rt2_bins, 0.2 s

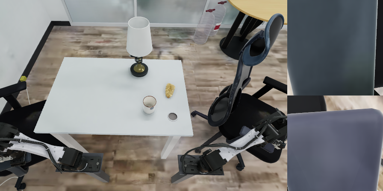R 189 -775 -157, -14 -19 -97, -77 64 -1, 67. L 52 728 -163, -6 26 -96, 96 29 2, 68. Camera -155 3 883, 55 -1 -83, 2 -100 2

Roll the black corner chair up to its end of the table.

0 135 133 128 128 128 118 185 136 133 128 127 129 122 178
